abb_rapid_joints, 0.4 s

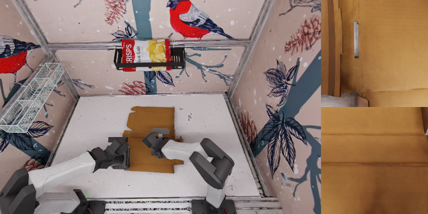R joints 50 102 57 -19 29 46, 279 -61 15, 61 -3 -79, -5 -100 -1, 41. L joints -45 73 41 -31 -10 -39, 185 120 50, 43 -19 -88, -10 -98 17, 32. Camera -127 -76 887, 65 1 -76, 0 -100 -2
T_ROB_R: MoveAbsJ [49.9,102.3,57.0,-19.2,29.0,45.9], vmax, fine, tool0;
T_ROB_R: g_MoveTo 41.3;
T_ROB_L: MoveAbsJ [-45.2,73.1,40.7,-31.2,-9.7,-39.2], vmax, fine, tool0;
T_ROB_L: g_MoveTo 32.3;

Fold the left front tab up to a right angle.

T_ROB_R: MoveAbsJ [49.2,102.5,55.8,-19.5,29.1,46.4], vmax, fine, tool0;
T_ROB_R: g_MoveTo 41.7;
T_ROB_L: MoveAbsJ [-49.8,75.3,40.6,-33.1,-22.0,-41.8], vmax, fine, tool0;
T_ROB_L: g_MoveTo 22.2;
